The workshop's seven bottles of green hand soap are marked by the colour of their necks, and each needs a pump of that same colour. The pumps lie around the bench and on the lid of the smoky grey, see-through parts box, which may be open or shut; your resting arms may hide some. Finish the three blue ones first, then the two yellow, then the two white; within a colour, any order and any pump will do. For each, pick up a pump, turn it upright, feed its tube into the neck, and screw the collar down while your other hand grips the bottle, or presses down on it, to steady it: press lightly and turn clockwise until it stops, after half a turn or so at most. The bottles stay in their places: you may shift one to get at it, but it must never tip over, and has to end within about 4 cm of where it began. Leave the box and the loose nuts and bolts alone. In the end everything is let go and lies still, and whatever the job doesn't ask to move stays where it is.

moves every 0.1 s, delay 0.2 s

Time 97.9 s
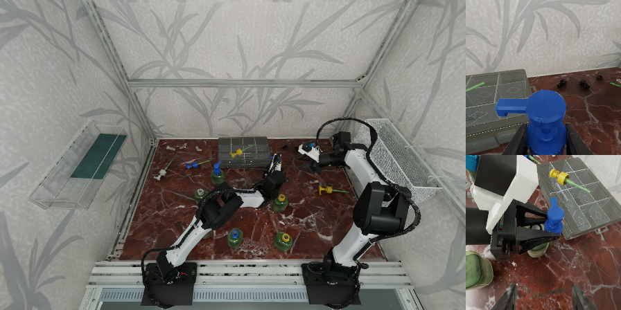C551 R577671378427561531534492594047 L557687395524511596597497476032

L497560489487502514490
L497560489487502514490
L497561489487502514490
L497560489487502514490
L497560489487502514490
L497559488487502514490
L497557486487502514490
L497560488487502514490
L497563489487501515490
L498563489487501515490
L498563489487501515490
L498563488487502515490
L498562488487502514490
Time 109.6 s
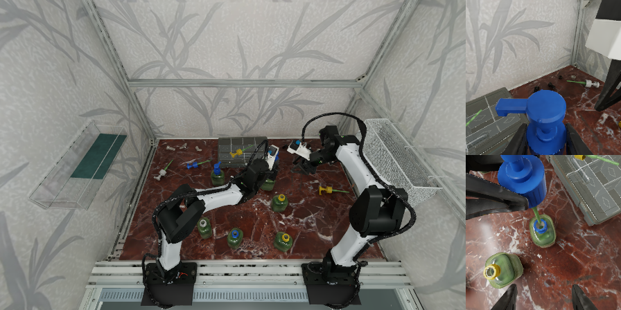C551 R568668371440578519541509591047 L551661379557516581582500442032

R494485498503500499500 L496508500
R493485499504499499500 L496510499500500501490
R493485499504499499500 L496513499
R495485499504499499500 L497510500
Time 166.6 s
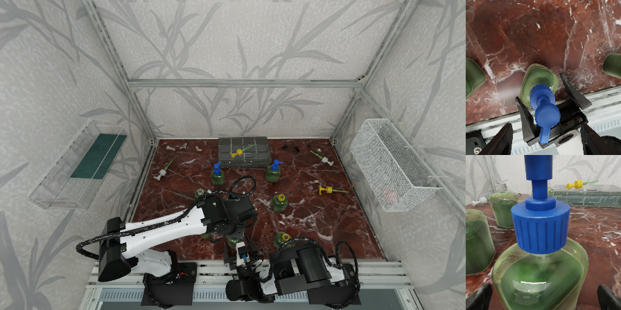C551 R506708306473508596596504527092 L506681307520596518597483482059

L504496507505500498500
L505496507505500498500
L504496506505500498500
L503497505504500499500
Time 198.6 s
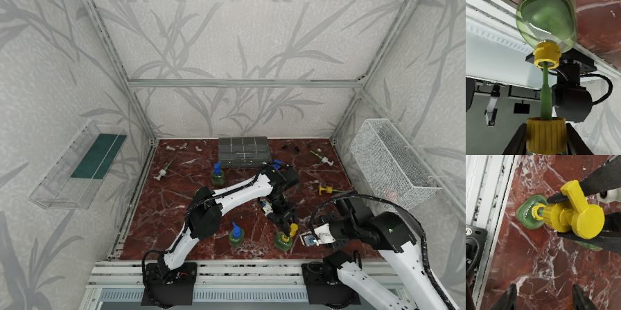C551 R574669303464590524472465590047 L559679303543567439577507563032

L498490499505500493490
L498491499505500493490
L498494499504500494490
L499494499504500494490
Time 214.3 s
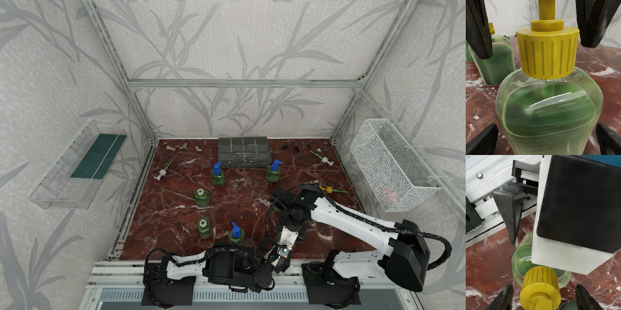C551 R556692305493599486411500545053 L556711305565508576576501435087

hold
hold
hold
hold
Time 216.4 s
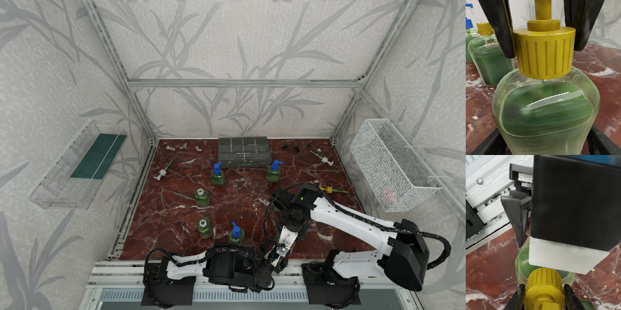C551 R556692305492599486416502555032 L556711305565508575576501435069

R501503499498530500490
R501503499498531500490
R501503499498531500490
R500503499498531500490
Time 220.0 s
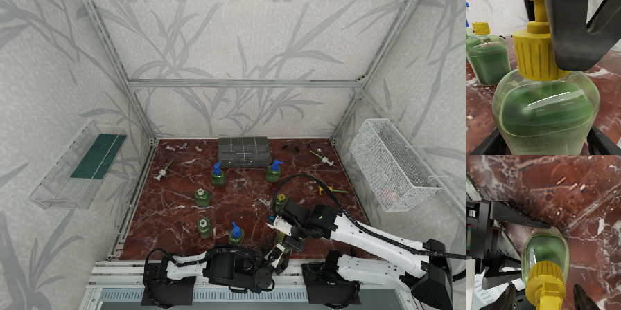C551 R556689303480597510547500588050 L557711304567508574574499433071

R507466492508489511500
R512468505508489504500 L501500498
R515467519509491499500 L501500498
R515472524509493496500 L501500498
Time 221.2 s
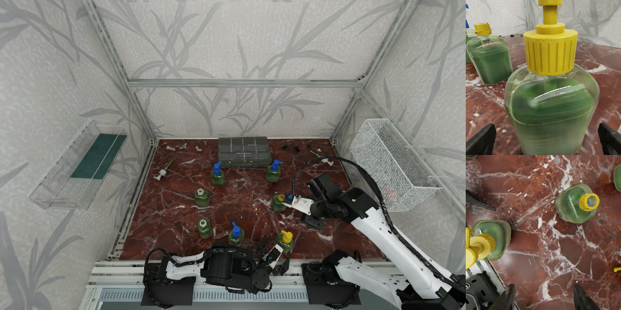C551 R571674322483595526539483590050 L554710301569509572572502431091

R523496533505494488500 L492488481500507501500
R529498540504496486500 L489489477501509503500
R522497533505496488500 L493490481501508502500
R524498532504495488500 L493491485501509504500
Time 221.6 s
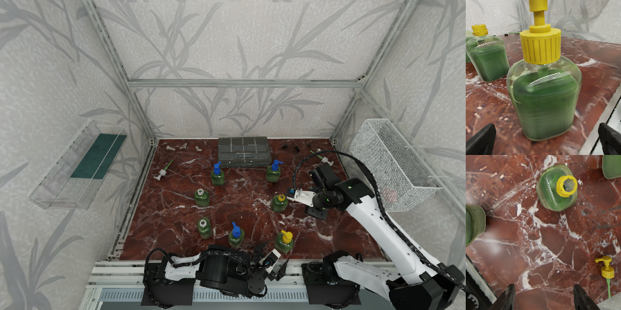C551 R578675331493596525535479591050 L551709296573512567567505426091

R527498533504495487500 L492491488501510506500
R533500539503496486500 L490488486501512508500
R525499532503496488500 L494489487500510505500
R526499531503495488500 L498485490499511504500
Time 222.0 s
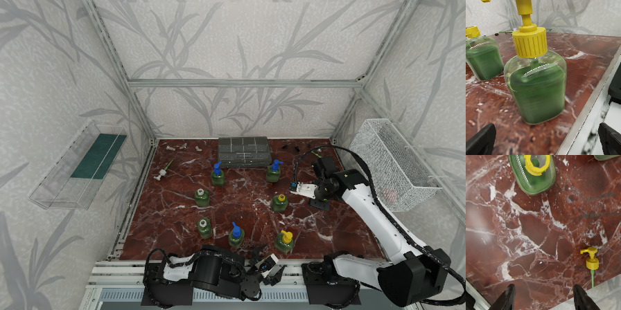C551 R585677339503597525532476592050 L547708293578516561560510421091

R528498532503495487500 L500483493499512504500
R535501537502496485500 L500477496499514504500
R528500530502496487500 L501479498499511503500
R528501530502496487500 L503478501498511502495
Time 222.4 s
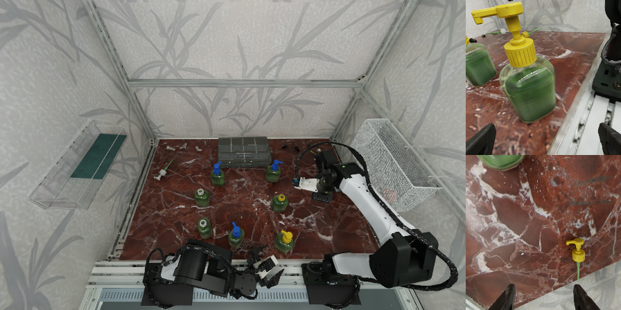C551 R592679346511596524528474592050 L547704290583519553552511415091

R530500531502496486500 L504478504498512502495
R536502536501496485500 L505471508497512501500
R529501529501497487500 L504476504498510500500
R529502528500497487500 L504477503498511500500
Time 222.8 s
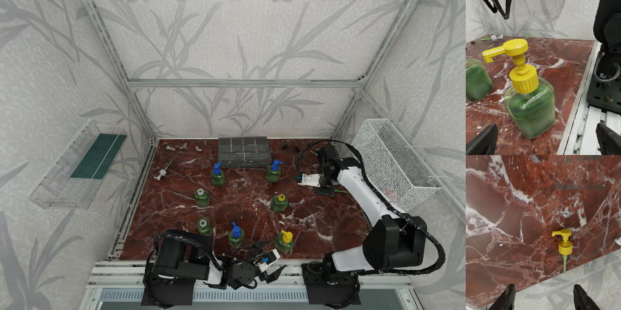C551 R601683355522595523523472593050 L548694294587521544543508410087

R531504529500496487500 L504478506498512501500
R537507534499497486500 L505469512498512499500
R529505525499497489500 L505470508499509497500
R528508523497498490500 L507469507499511496495
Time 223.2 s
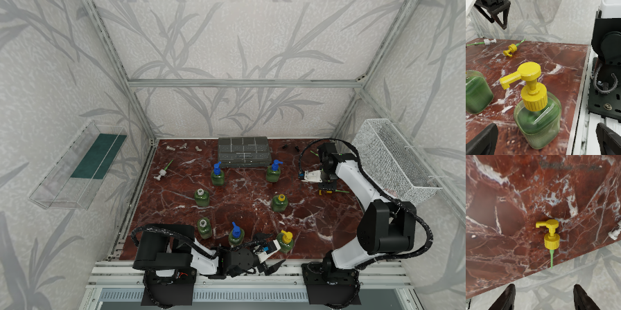C551 R609687362531593521519473594050 L548688298590523537537506407087

R528513522496498491500 L506471511499513496495
R528514521495499491500 L505469514499512496500
R525523515493500493500 L505464520500513493500
R521527511491501495500 L506466521501516492500
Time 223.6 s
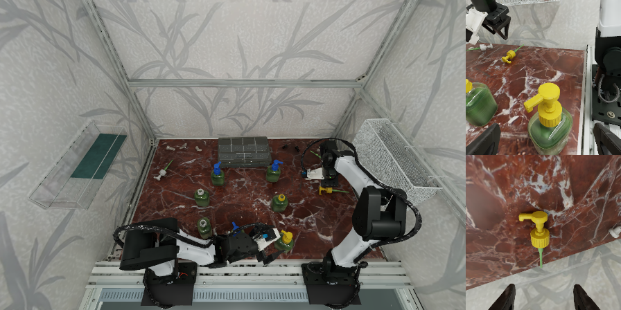C551 R616693368537592516517476596050 L548683305592523531531504405083

R516525507492501496500 L505469527502517492500
R512522504492500497500 L504470530504517491500
R508511501494499497500 L506476515504516492500
R507502502497499497500 L505485515504517493500
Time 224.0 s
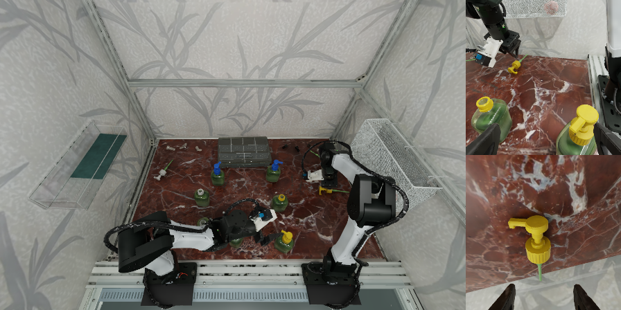C551 R620702370538592508519484597050 L548676316595519524524502403083

R507498503498499497500 L502489520505517493500
R507497502499499497500 L503486520505514492500
R507497502499499497500 L502488524505513491500
R507498501498499497500 L503491523506513490500
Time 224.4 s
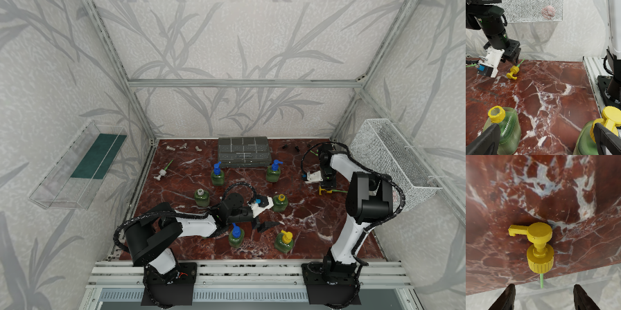C551 R620704370538592506519486597050 L546677328598517513513501401083

R506498501499499497500 L503496527506513490500
R503499500 L500504530505510490500
R501500498 L501508525506510490500
L502510521506510489500
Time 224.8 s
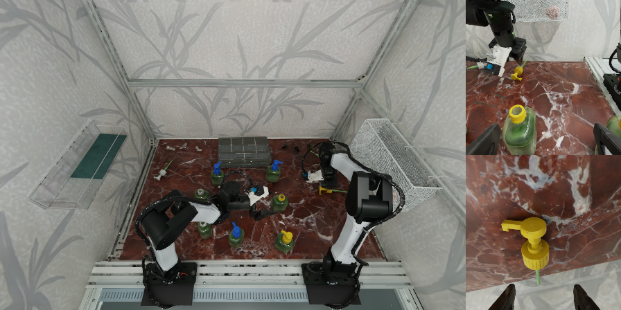C551 R622703371540591506518485597050 L546682338599513505506499400083

L502514517506509490500
L501516515506507490500
L501513511506506491500
L501511508506505492500
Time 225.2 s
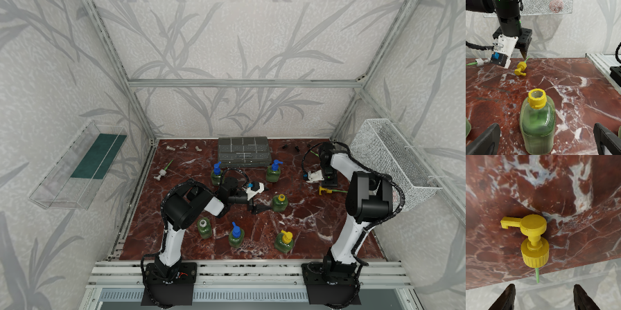C551 R622703371541591506517485597050 L545692345600509500500499400083

L501508506506504492500
L501506504505503493500
L501504503504502494500
L501502501503501495500
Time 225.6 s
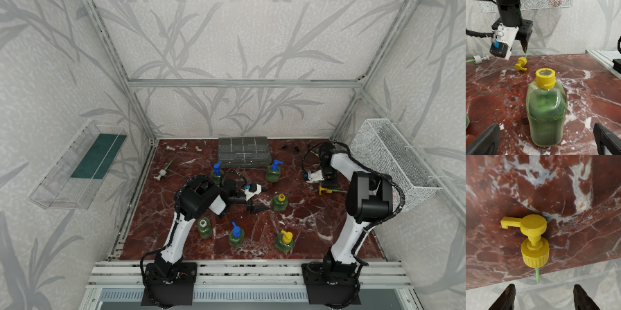C551 R622703371541591506517486597050 L545700348600505497497501400083

L501500501503501496500
L501501501502501497500
L500502501
L500503500501501498500
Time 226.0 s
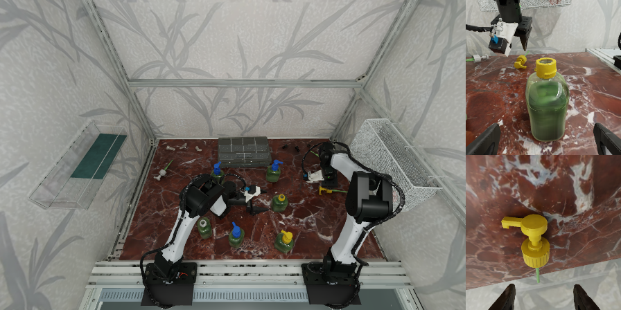C551 R622703371541591506517486597050 L545703348600504497497502400083

L500504500500501499500
L500504500
hold
hold
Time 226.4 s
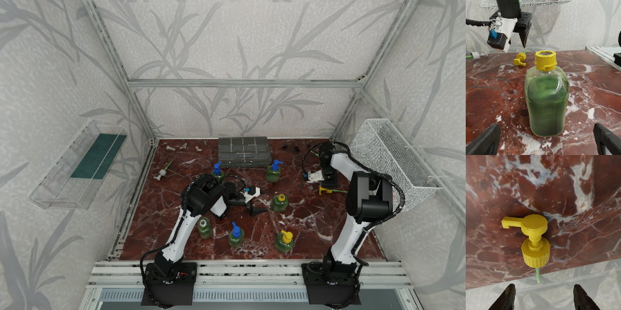C551 R622703371541591506517486597050 L545705348600504497497501400083

L501497501
L501496501
L501497501
hold
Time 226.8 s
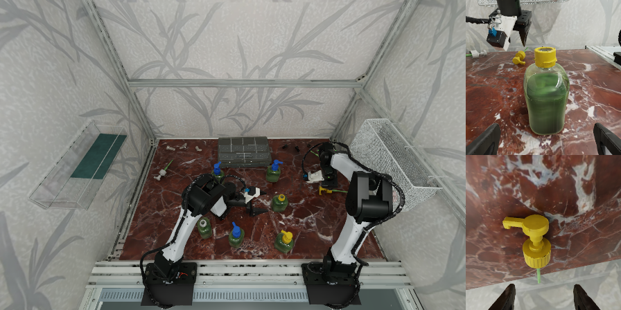C551 R622703370541591506517486597050 L545705348600504496496501400083

hold
hold
hold
hold
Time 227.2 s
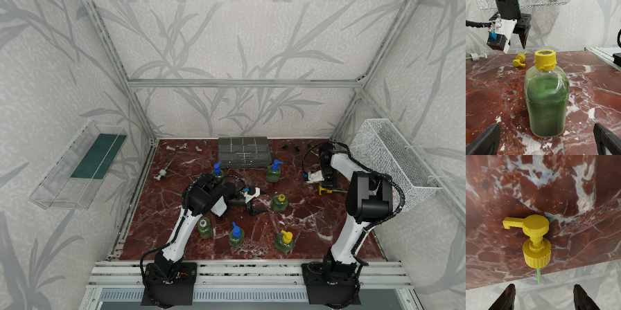C551 R622703370541591506517486597050 L545705348600503496496502400083

hold
R502509499497500501500
R503518498494500501500
R503518499494500501500
R504518499494501501500
R506513501496501501500
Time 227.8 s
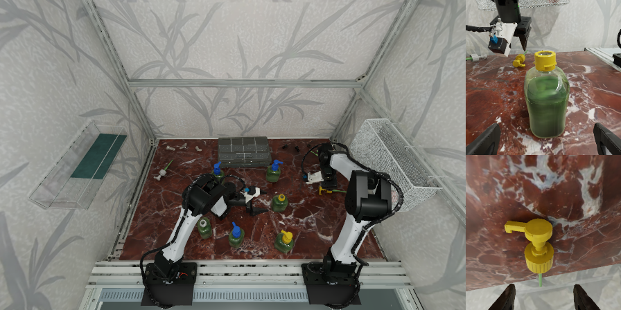C551 R622706370541591503517489598050 L545705348600503496496502400083

R506512502497501501500
R506510504497501501500
R505505505
R504504506
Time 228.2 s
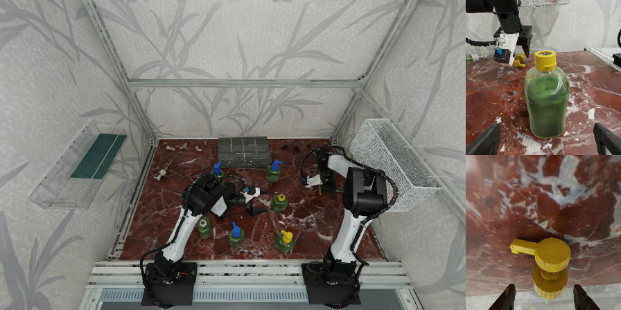C551 R623713368540592496519497598050 L545705348600503496496502400083

R504504505499500500500
R504506505
R505508505498500501500
R505506505
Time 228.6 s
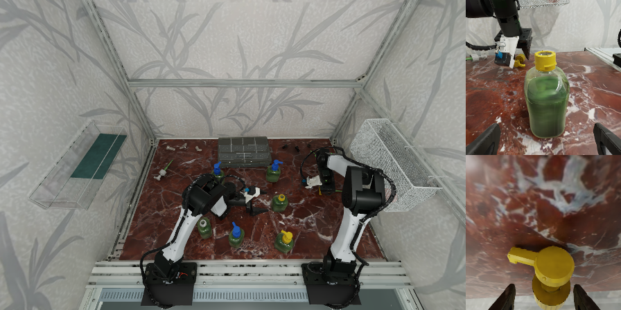C551 R623715368540591494519498598050 L545705348600503496496502400083

R505502506
R504500506
R503498507
R503498507
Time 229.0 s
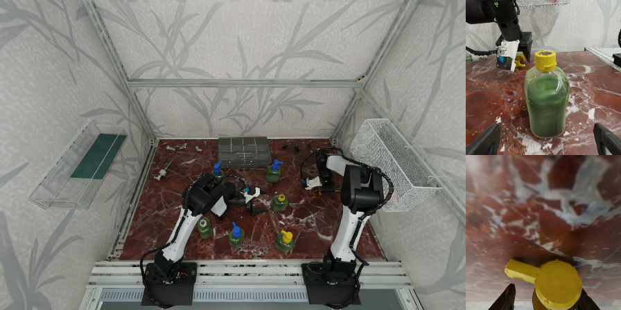C551 R623716368540591492519500598050 L545705348600503496496502400083

R503498507
R503499506
R502499504
R501500502
hold
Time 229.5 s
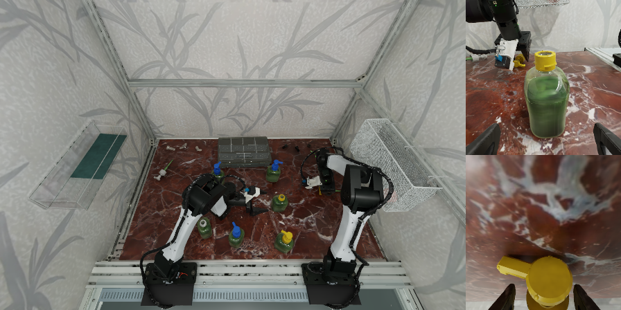C551 R624716369539592493519500598050 L545705348600503496496502400083

hold
hold
hold
R500500500500501500460
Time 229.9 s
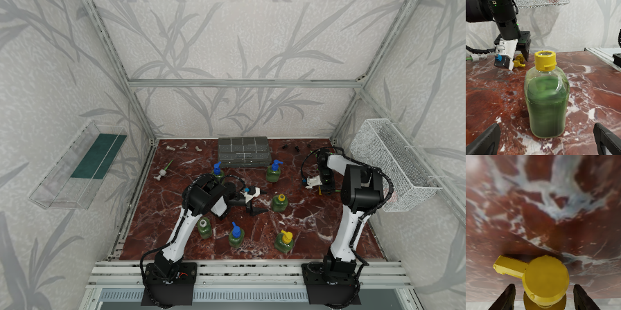C551 R624716369539592493519500598050 L545705348600503496496502400083

R500500500500501500460
R500500500500501500469
R500500499500501500469
R500500499500501499469
